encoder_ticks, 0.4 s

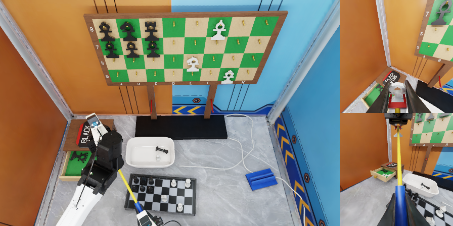R joints 79 97 45 51 48 0, 199 105 223, 85 53 -2, 53 -85 4, 18. L joints -25 88 94 -24 -55 -15, 435 259 416, 83 53 -18, 53 -85 -1, 31. Camera 4 -18 1129, 57 1 -82, 1 -100 -1
2946,3155,2565,2627,2593,2043,18,1766,3048,3120,1775,1419,1880,31

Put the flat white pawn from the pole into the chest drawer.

2946,3155,2565,2627,2593,2043,0,1770,3056,3149,1755,1424,1883,25
